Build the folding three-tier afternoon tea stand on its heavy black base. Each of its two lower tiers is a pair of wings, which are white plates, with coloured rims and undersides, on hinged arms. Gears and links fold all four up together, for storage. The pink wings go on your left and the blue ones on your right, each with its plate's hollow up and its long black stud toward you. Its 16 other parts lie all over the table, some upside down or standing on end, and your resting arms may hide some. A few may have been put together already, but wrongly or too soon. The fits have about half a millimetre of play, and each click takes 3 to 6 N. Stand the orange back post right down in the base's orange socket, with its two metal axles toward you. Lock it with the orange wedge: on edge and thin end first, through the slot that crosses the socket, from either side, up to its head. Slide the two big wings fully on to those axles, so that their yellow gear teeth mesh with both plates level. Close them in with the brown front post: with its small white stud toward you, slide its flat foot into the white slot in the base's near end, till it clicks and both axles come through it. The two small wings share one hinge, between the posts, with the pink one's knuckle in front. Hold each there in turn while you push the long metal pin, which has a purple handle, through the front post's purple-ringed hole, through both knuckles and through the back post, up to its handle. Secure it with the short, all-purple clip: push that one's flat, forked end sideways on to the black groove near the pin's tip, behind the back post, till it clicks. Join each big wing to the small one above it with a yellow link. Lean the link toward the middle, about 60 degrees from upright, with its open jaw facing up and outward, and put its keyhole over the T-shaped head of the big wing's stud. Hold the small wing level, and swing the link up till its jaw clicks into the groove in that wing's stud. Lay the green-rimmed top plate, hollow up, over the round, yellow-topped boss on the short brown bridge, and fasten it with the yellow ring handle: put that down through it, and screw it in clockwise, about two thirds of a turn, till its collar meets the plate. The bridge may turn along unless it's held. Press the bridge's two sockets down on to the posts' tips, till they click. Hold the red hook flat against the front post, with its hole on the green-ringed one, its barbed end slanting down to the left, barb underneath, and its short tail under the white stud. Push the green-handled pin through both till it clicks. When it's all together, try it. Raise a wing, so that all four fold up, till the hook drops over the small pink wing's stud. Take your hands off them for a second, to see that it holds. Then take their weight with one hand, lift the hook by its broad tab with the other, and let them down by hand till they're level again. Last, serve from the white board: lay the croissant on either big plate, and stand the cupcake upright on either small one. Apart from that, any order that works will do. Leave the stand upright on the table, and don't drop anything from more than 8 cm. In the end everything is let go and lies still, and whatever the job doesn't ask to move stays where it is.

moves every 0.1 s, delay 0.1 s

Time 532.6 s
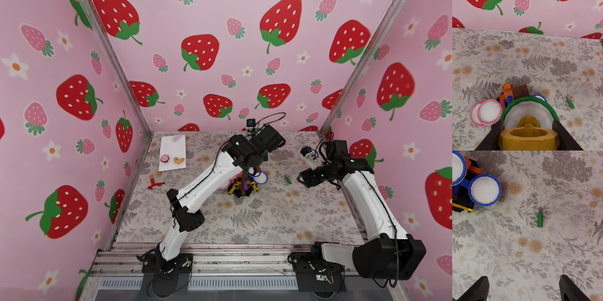C551 R586675351478589540589501546070 L527642363512569572599487496050

L491503513499508509490
L490502516500506508490
L493501514501506507490
L497499509501505504490
